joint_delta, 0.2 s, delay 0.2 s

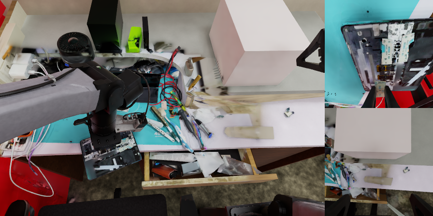R joints -13 77 100 -84 -6 -11, 277 -352 309, 48 1 -88, 0 -100 -1, 92. L joints -42 110 78 -68 -6 32, 240 120 44, -7 21 -98, -96 -27 1, 14. Camera 62 -5 553, 47 -9 -88, -10 -99 5

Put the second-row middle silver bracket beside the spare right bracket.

L483502461543508471498
